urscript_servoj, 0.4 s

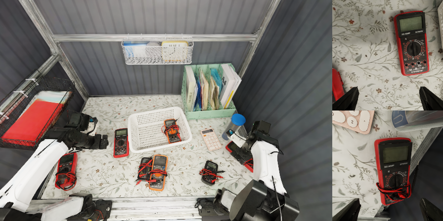R joints -33 72 54 -53 5 -66, 219 -460 116, 22 -25 -94, 51 -79 33, 86. L joints -4 71 61 -61 -2 -4, 266 289 149, 33 0 -94, 0 -100 0, 87. Camera -52 -58 798, 63 -1 -77, -2 -100 0
servoj([-0.5796, 1.2520, 0.9340, -0.9192, 0.0856, -1.1589]) # right
rq_move(3) # right
servoj([-0.0669, 1.2326, 1.0649, -1.0641, -0.0384, -0.0677]) # left
rq_move(0) # left

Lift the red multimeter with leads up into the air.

servoj([-0.7757, 1.4105, 0.8819, -0.7093, 0.0609, -1.4111]) # right
rq_move(0) # right
